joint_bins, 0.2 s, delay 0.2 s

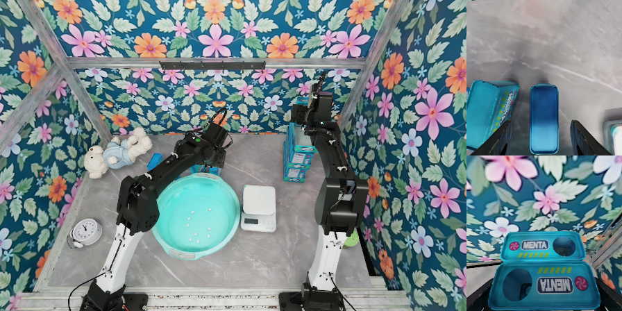R joints -4 118 111 -18 1 2, 613 -356 279, 89 -9 -45, -11 -99 0, 92. L joints -34 137 129 -54 -11 -20, 496 11 123, 49 -9 -87, -19 -98 0, 59. Camera -112 -61 905, 63 -1 -78, -1 -100 0

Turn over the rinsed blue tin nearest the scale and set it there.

127 123 129 122 127 128 254 128 141 141 127 127 127 162
